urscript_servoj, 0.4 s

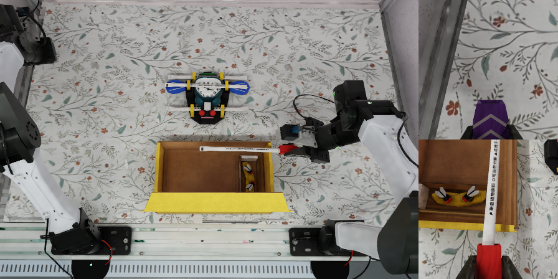R joints 1 83 54 -63 -40 -92, 221 -193 106, -3 64 -77, 100 4 -2, 26. L joints 20 130 101 -31 4 9, 524 488 58, 51 11 -85, 19 -98 -2, 25. Camera -6 11 867, 31 -1 -95, 1 -100 1
servoj([0.0103, 1.4571, 0.9449, -1.1064, -0.6994, -1.6001]) # right
rq_move(183) # right
servoj([0.3558, 2.2622, 1.7670, -0.5432, 0.0649, 0.1515]) # left
rq_move(184) # left

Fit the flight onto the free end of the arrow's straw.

servoj([0.0092, 1.4510, 0.9575, -1.1182, -0.6967, -1.6142]) # right
rq_move(204) # right
servoj([0.2566, 2.0578, 1.5485, -0.5288, 0.1240, 0.2417]) # left
rq_move(203) # left
